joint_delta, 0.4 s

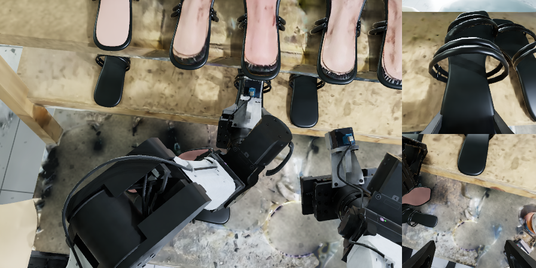R joints -24 70 26 -17 -21 -31, 265 -230 304, 57 14 -81, 23 -97 -1, 84. L joints -45 119 53 27 -33 -26, 398 -85 272, 84 -7 -54, -7 -100 2, 49. Camera 55 -22 1069, 34 3 -94, 9 -100 0

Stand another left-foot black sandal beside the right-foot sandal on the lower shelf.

R496506497507513500501 L531536564457528507458
